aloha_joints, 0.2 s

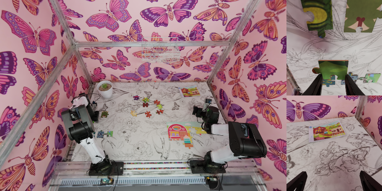R joints -8 87 21 41 1 2, 379 -357 94, 90 -13 -42, -16 -99 -3, 92. L joints 24 107 75 -60 0 24, 296 435 54, -5 -2 -100, 0 -100 2, 40. Camera -137 90 879, 63 -1 -77, -2 -100 0
[0.415, 1.872, 1.304, -1.052, -0.003, 0.412, 0.43, -0.135, 1.510, 0.375, 0.707, 0.009, 0.028, 1.00]

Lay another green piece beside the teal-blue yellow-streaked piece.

[0.452, 1.884, 1.294, -1.010, -0.018, 0.463, 0.39, -0.135, 1.510, 0.375, 0.707, 0.009, 0.028, 1.00]
